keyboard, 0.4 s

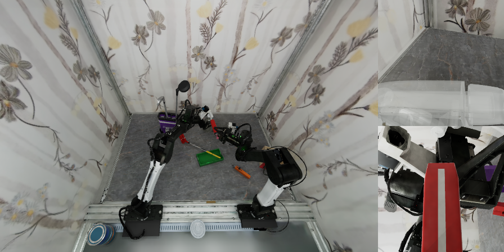R 174 690 530, -80 -1 60, 0 100 1, 27. L 159 739 664, 92 27 29, 30 1 -95, 95. Camera 897, 1 78 63, 100 -1 0

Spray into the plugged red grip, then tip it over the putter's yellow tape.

R> d2 r1 s13 x27 L> a14 r5 s5 z2
